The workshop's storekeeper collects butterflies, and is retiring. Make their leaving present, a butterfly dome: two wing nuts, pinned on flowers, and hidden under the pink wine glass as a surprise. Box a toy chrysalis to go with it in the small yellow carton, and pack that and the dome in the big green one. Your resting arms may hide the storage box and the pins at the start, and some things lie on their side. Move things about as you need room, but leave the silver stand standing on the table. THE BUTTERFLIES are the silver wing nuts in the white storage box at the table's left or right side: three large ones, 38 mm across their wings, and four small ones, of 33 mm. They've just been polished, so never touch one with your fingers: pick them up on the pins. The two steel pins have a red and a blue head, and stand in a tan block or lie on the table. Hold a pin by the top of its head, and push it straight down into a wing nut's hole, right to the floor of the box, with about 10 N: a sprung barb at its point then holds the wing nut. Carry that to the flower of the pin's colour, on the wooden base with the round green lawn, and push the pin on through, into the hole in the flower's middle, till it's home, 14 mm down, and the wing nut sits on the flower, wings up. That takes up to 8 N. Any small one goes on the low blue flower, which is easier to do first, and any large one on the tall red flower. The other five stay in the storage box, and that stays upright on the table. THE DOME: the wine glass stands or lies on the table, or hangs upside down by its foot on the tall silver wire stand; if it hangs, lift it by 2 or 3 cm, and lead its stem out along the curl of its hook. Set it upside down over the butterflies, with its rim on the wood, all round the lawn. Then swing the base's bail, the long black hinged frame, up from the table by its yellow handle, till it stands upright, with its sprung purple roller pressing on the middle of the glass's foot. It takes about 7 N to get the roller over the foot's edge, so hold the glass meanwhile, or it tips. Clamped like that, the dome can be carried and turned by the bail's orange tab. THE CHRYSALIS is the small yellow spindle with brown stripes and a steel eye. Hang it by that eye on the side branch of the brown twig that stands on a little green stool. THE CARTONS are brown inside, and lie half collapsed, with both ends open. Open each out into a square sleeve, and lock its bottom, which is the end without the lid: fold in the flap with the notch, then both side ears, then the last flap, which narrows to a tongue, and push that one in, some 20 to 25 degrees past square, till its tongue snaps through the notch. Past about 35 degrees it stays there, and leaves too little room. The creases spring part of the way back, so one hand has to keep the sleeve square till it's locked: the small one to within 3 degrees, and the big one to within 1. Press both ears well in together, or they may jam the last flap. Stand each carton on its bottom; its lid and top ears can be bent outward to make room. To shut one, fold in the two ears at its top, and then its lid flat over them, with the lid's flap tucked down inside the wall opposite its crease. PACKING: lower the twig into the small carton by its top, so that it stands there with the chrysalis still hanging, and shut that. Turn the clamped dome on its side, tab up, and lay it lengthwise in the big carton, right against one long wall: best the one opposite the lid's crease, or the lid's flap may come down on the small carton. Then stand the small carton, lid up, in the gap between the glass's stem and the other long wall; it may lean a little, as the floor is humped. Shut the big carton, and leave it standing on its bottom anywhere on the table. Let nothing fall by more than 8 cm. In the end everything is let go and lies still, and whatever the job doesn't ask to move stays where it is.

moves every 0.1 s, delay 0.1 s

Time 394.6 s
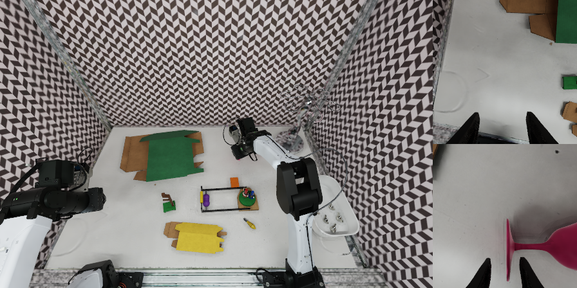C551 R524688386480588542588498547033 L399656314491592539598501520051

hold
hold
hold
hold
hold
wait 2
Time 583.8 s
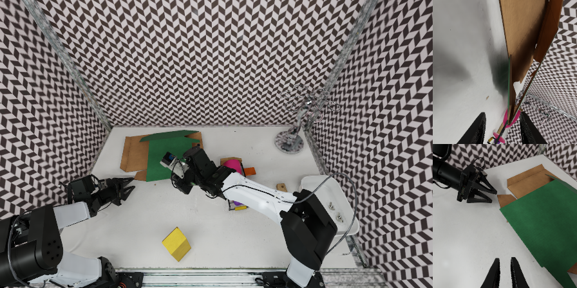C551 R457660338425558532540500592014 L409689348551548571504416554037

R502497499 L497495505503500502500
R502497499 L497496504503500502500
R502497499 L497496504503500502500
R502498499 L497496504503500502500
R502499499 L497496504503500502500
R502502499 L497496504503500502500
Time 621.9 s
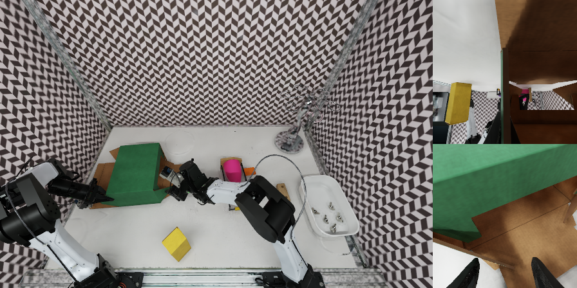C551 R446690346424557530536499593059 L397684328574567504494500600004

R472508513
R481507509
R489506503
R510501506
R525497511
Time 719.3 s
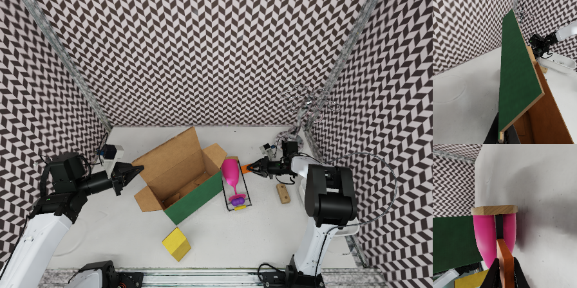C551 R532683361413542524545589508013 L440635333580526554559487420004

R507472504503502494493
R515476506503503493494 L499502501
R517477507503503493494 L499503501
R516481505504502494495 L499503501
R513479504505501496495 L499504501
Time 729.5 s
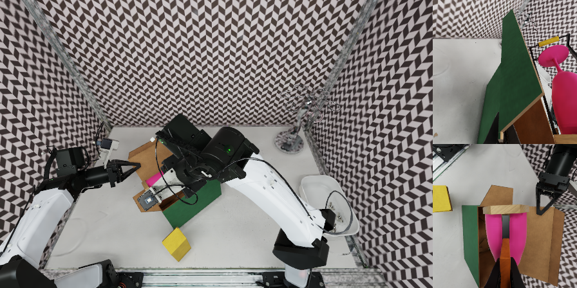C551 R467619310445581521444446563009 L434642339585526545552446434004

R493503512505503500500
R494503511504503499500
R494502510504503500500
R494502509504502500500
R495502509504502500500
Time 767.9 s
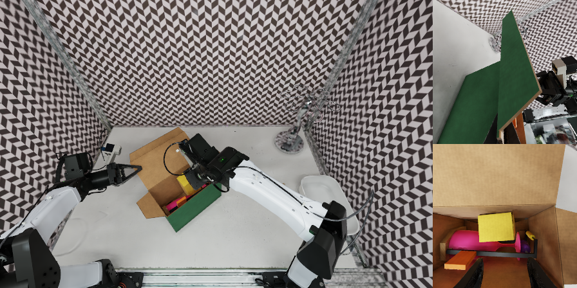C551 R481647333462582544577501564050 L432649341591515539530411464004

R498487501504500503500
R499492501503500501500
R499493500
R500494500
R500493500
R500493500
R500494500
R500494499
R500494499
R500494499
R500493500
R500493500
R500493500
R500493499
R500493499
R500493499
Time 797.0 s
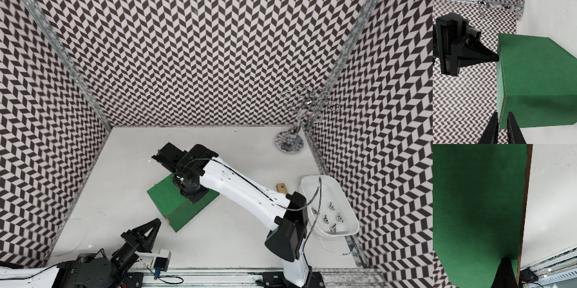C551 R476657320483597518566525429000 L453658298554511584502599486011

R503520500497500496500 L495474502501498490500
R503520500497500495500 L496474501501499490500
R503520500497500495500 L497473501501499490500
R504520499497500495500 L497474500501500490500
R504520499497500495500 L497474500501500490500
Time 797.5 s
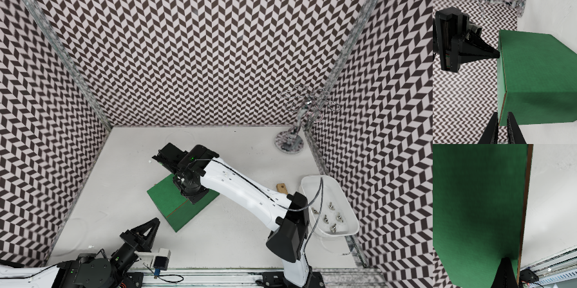C551 R476657320482597518566525429000 L452658298552511585502599486011

R504520499497500495500 L497474500501500490500
R503520500497500495500 L498473500501500490500
R504520500496500494500 L497473500501500490500
R504520499496500494500 L497473501501500490500
R504520499496500494500 L497473501501500490500
R503520500496500494500 L498473500501500490500
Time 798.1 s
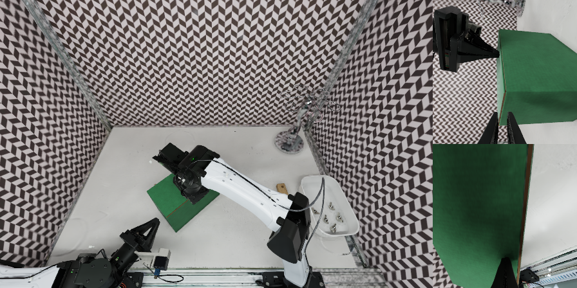C551 R476657320481597518566526429000 L452658298552511585502599486011

R503520500496500494500 L498473500501500490500
R503520500496500494500 L498473500501500490500
R503520499496500494500 L498473500501500490500
R503520500496500494500 L498473500501500490500
R503520500496500494500 L498472500501500490500
R503520500496500494500 L498472501501500490500
R503520500496500494500 L498473501501500490500
R503520500496500494500 L498474500501500490500
R503520500496500494500 L498474500501500490500
R503520500496500494500 L498474500501500490500
R503520499496500494500 L498474500501500490500
R503520499496500494500 L498474500501500490500
R503520499496500494500 L498474500501500490500
R503520500496500494500 L498474500501500490500
R503520500496500494500 L498474500501500490500
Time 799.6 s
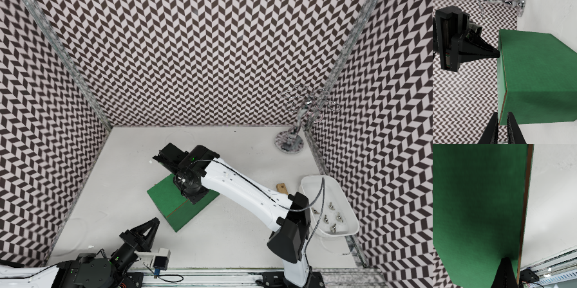C551 R476657320481597518566526429000 L452657298552511585502599486011

R503520499496500494500 L498476500501500491500
R503520499496500494500 L498479500501500492500
R503520500496500494500 L498479500501500492500
R503520500496500494500 L498480500501500492500
R503520500496500494500 L499480500501500492500
R503520499496500494500 L499480500501500492500
R502515500497500495500 L499471499501500492500
R501511500498500497500 L498461499501501492500
R500504500 L495449499500499491500
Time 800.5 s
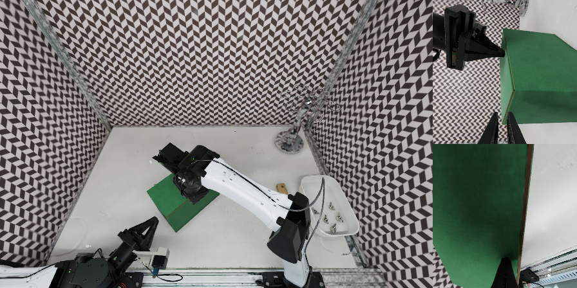C551 R476657320482597518566526429000 L452653298552509585506599486011

R499496499499500499500 L491446500498497492500
R502487495500500500500 L480464504490487486509
R505478490501499502500 L469484510482477480509
R517469483501499501514 L459503514477469476513
R527459478502499502506 L453510517474464473508
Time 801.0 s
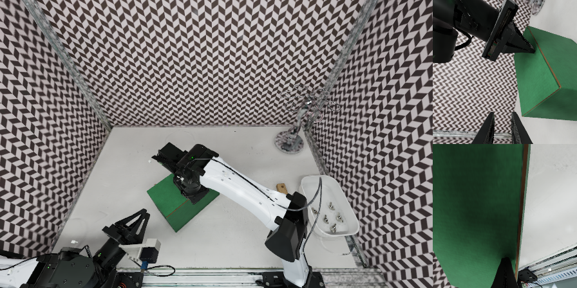C551 R477657320484597517566523429002 L446641299541514590523594474023

R546462480504496500508 L449512517474463471512
R563471485506492497500 L444513518473460468509
R574487491507489492515 L442513517472459466513
R575496499508488490511 L447515512471463465509
R572499502510486489516 L456517508472468466511
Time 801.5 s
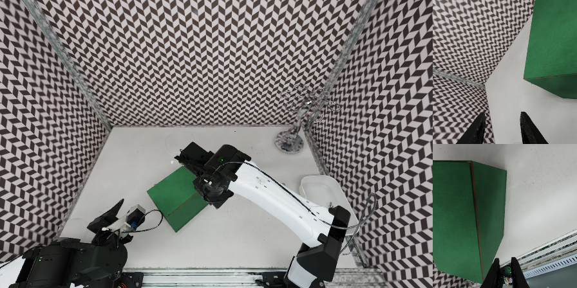C551 R499650313488598518573521435020 L426645307500537593566570472043

R570499502510484490510 L465516507473472467507
R569497504511483491515 L473513507474476467505
R569496505512483491511 L481510509476479466500
R568496505512482490514 L488509513477483466500
R567498505512482489509 L491509516479485466500
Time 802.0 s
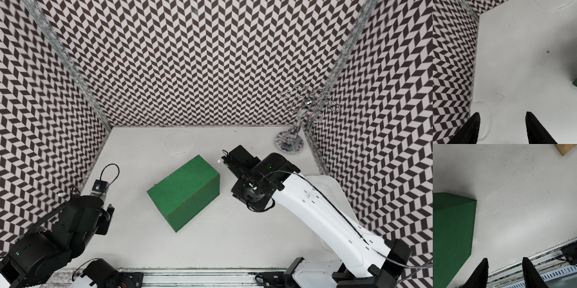C551 R529653312497597523584515447043 L404652309474571565594533502050

R567498505512481489506 L493506516482488469500
R567499505511481488500 L495504514485490472500
R566498505511480488500 L500500510490494479500
R564498506511478487500 L501498508494496484500
R556498506510478489500 L505496505498500490500
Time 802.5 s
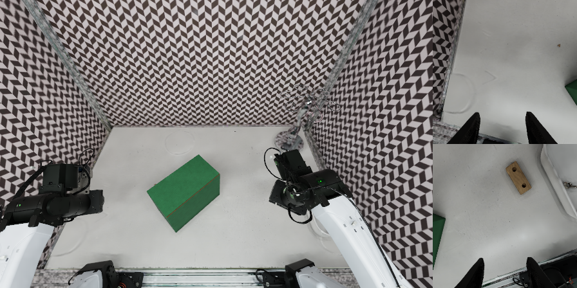C551 R558655312507595531591507459048 L398657314486591539598506521050

R547497507509478490500 L505492503502501494500
R531495508509479492500 L505491503504503496500
R521495509508481494500 L504491504504502498500
R508493509508485496500 L503491504504502499500
R501492509507489498500 L503490505504503499500
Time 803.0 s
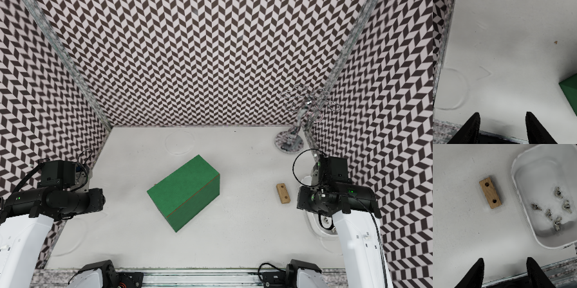C551 R574657311511593535596499471048 L398658313489592537597502523050

R497492508507493499500 L502490505504503499500
R496492507506496500500 L503490505504503499500
R497492506506497500500 L502490505504503500500
R497492506506498500500 L502490505504503500500
R498492506506499500500 L502490505504503500500
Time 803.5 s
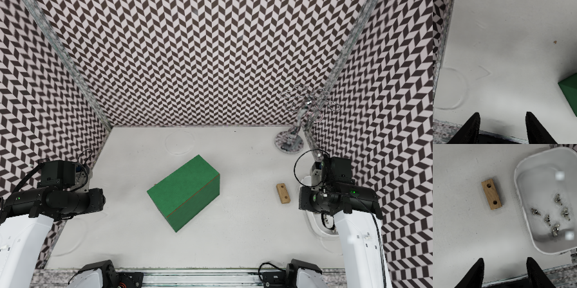C551 R575657312510593536597498478048 L398658313490592537597501523050

R497492506506499500500 L502490505504503500500
R498492505506499501500 L502490505504503500500
R498492505506499501500 L502490505504503500500
R498492505506499500500 L502492505504503500500
R497492505506499500500 L502495503503502500500
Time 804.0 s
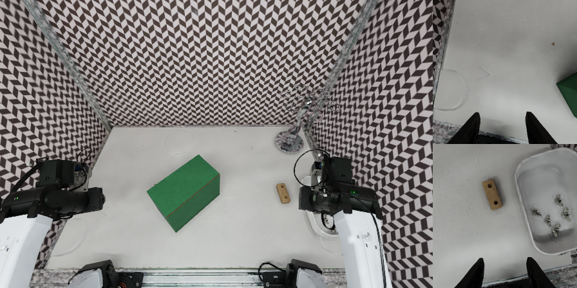C551 R574657312509593536598499478048 L399656314491592539598501522050

R498492505506499500500 L501497502
R498492505506500500500 L500497502
R498493505505500500500 L500498502
R498493505505499500500 L500498502
R499493505505500500500 L500498502
R499493505505500500500 L500498502
R499493505506500500500 L500498502
R498493505505500500500 L500498502
R498493505505500500500 L500498502
R499492505505500500500 L500498502
R499492505506500500500 L500498502
R498492505506500500500 L500498502
R499492505505500500500 L500498502
R499492505505500500500 L500499502
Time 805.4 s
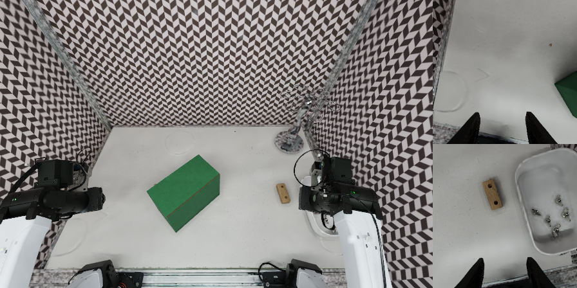C551 R574657312509593537598499478048 L399656314491591540598500521050

R499492505506500500500 L500499502
R499492505506500500500
R498492505505500500500
R498492505505499500500
R499492505505500500500
R499492505505500500500
R498492505505500500500
R498492505505500500500
R499492505506500500500
R499492505505500500500
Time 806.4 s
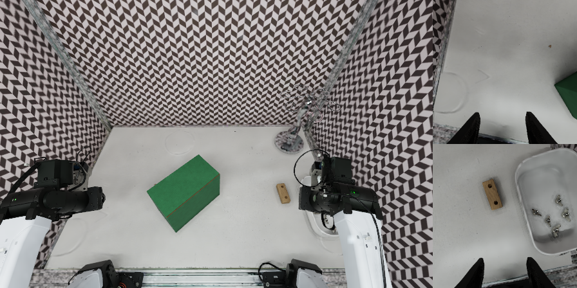C551 R574657312509593537598499478048 L399655314491591541598500521050

R498492505505500500500
R498492505505500500500
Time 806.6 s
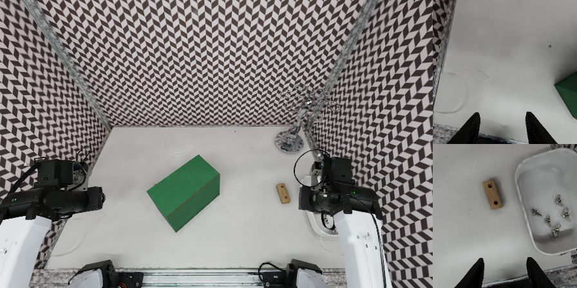C551 R574657312509593537598499478048 L399655314491591541598500521050

done
